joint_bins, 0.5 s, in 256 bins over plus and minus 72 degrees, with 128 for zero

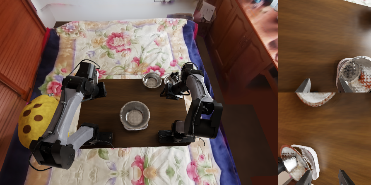R joints -9 73 50 -65 -30 -2, 208 -172 115, 9 50 -86, -10 -86 -51, 41. L joints -11 54 57 -70 9 -19, 193 172 184, 33 -21 -92, 8 -97 25, 40. Camera -195 -5 890, 48 -2 -87, -3 -100 1

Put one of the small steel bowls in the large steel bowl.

103 173 164 129 127 102 117 137 129 133 131 119 138 115
